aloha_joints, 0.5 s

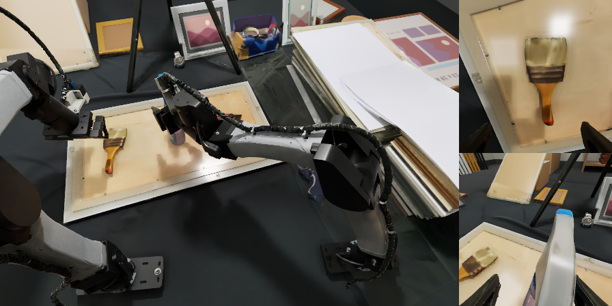R joints 55 131 97 17 16 5, 417 199 176, 76 59 -28, 61 -79 0, 74. L joints 19 101 81 -59 4 19, 348 422 126, 19 0 -98, 0 -100 0, 93. Camera -2 71 635, 48 -8 -88, -7 -100 5
[0.338, 1.768, 1.414, -1.036, 0.067, 0.333, 0.99, 0.961, 2.287, 1.701, 0.299, 0.286, 0.089, 0.80]

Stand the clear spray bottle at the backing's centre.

[0.338, 1.768, 1.414, -1.036, 0.067, 0.333, 1.00, 0.967, 2.315, 1.681, 0.291, 0.261, 0.086, 0.85]
